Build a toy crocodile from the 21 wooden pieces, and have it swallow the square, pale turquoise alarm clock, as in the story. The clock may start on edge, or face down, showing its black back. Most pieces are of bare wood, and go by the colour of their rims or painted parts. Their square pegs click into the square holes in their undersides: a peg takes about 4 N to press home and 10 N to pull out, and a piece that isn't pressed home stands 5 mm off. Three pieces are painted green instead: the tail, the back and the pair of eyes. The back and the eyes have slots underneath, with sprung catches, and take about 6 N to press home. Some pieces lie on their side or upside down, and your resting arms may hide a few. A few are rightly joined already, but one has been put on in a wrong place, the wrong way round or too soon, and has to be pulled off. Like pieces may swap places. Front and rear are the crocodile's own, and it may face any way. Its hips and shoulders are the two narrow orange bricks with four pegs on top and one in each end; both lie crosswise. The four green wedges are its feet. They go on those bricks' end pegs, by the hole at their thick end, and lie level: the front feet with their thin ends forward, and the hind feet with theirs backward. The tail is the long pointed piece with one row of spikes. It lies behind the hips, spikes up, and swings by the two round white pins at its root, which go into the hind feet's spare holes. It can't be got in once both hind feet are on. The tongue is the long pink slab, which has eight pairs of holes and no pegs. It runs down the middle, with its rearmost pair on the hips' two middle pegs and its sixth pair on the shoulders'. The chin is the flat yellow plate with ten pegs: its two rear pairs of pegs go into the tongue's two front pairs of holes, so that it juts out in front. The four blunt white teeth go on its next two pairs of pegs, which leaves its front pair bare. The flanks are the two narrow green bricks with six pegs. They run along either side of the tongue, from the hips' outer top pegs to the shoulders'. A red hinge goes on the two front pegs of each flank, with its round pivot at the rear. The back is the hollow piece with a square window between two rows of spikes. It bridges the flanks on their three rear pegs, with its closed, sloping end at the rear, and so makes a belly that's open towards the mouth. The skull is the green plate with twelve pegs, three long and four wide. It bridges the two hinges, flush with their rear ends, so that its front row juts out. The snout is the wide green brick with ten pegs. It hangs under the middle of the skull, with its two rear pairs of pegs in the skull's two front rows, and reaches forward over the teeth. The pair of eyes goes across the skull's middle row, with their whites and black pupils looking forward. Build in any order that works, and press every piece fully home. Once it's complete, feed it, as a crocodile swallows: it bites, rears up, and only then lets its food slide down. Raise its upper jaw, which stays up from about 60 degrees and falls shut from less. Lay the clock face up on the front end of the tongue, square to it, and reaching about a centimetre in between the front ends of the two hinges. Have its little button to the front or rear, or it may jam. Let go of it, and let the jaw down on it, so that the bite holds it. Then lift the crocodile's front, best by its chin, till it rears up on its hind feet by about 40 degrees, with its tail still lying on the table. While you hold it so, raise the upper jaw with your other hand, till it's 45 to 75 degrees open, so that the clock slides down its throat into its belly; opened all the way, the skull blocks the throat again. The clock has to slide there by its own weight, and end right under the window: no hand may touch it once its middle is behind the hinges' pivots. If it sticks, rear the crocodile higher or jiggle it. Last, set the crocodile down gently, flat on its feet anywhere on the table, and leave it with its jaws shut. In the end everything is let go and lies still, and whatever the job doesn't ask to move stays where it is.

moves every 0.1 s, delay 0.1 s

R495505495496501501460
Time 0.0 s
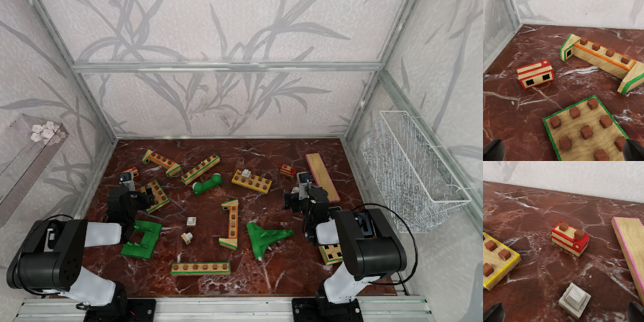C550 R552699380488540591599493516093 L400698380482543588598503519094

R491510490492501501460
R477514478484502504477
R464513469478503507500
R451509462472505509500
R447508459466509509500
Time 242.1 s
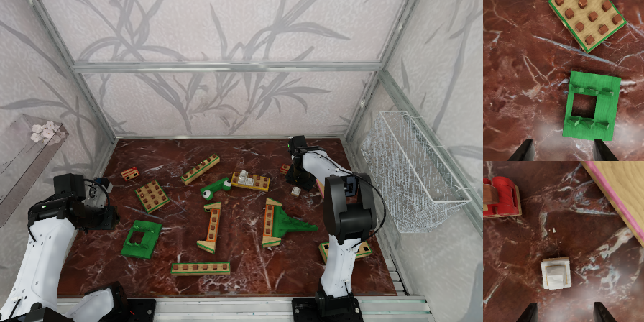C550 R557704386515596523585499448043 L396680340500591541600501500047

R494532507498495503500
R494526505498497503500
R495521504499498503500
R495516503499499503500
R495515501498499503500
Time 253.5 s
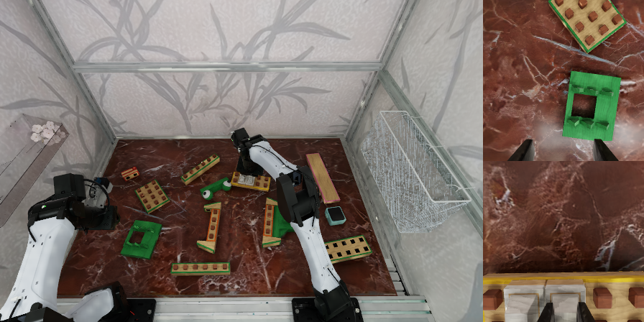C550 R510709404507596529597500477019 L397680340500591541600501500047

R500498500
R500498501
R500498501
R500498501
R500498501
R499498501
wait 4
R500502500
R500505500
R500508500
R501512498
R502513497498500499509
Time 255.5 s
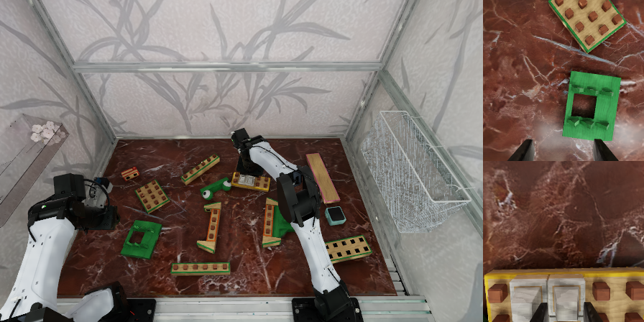C550 R510709405506595530597501477027 L397680340500591541600501500047

R502505495
R502503494497500499500
R501494492497500499500
R501486490497500499500
R507475494499499501540
R512466499501498502540
R524472506502496503538
R536484512501494503517
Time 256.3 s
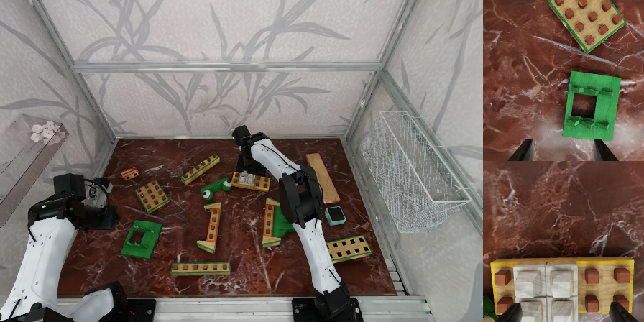C550 R511702403505595530597502478071 L397680340500591541600501500047

R543498515500493502509
R545509514500492501500
R541512512500490501500
R537508512502488501500
R536503515504488501500
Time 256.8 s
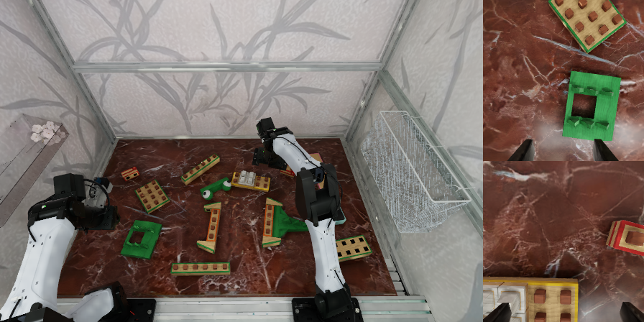C550 R527700408502595532598505480083 L397680340500591541600501500047

R538500517505488501500
R538501516505488501500
R538503516505488500500
R539504514505487500500
R537504515506487500500
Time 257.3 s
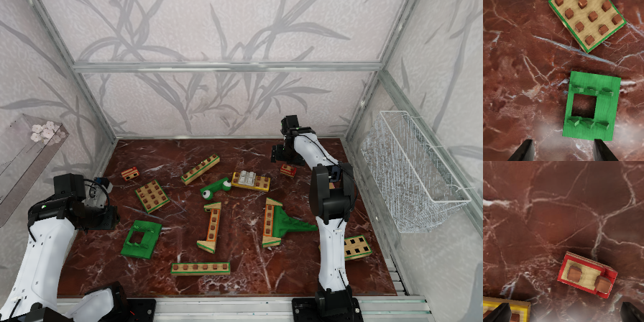C550 R545700413498593536599506488083 L397680340500591541600501500047

R538504514506487499500
R538503515507487499500
R537503515507488498500
R538505514506488498500
R536508513505489497500
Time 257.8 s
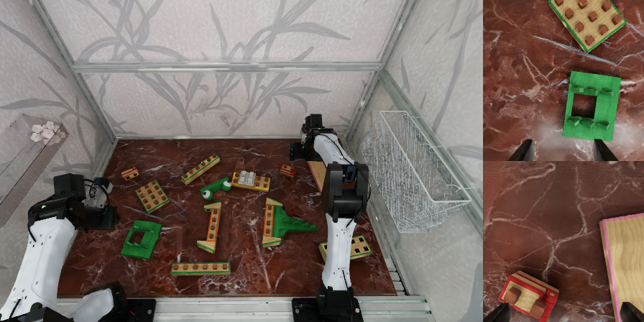C550 R564699419496590543600505499083 L397680340500591541600501500047

R533510512504490497500
R525511512503491498500
R519515514502492499500
R514521514501493500500
R511527512500494500500
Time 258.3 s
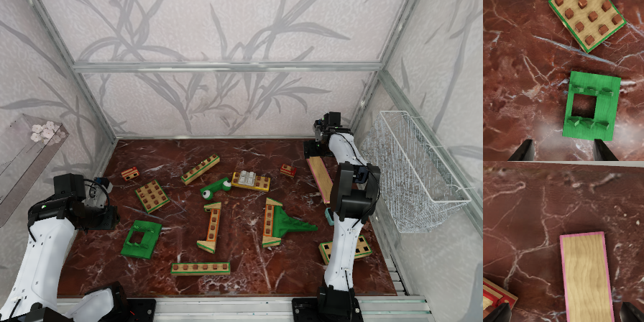C550 R577696422497587549600501506083 L397680340500591541600501500047

R509530509499494500500
R508527508499495500500
R507524509499496501500
R507522509500496501500
R508522509500496501500
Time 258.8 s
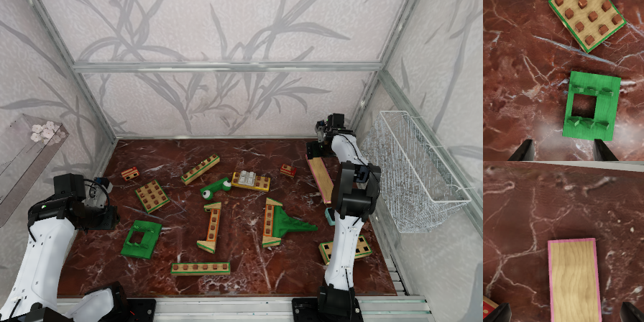C550 R580699424496587550600499509083 L397680340500591541600501500047

R508524507499496501500
R505524506498497501500
R502523505498497501500
R500521504498497502500
R500520504498497502500
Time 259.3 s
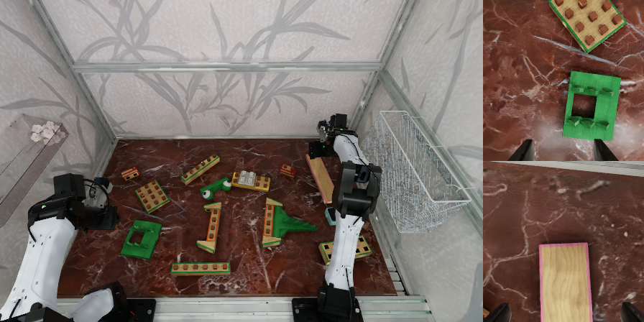C550 R583700425496586551600499510083 L397680340500591541600501500047

R500520504498497502500
R500521503498498502500
R500520501497498501500
R500513500
R500504500
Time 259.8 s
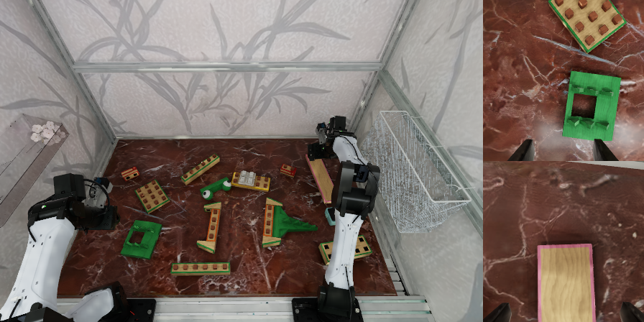C550 R583705426494587549599500511083 L397680340500591541600501500047

R500497501
R500495501
R500496501
R500496501
R500497501
R500497501
R500497500
R500498500
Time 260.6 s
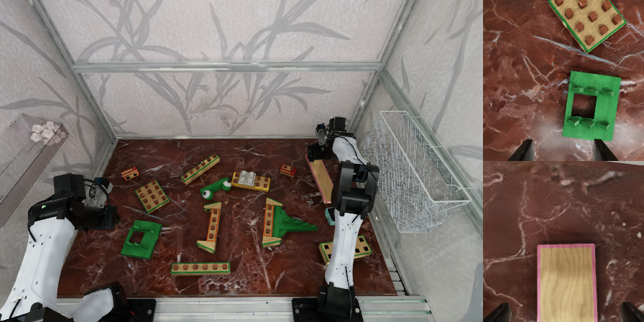C550 R583706426494587549599500512083 L397680340500591541600501500047

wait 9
R500502502
R500506504
R500514508501499500500
R500522511
R499531512
R498540510
R497540507497499501500
R497534507
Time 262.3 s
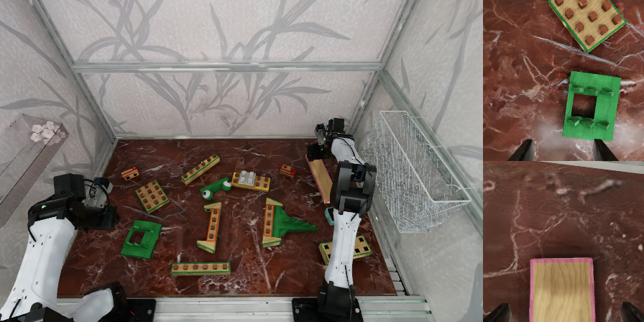C550 R583709430494586551599499512083 L397680340500591541600501500047

R497525506
R497519505
R497517503
R498518501
R498518500
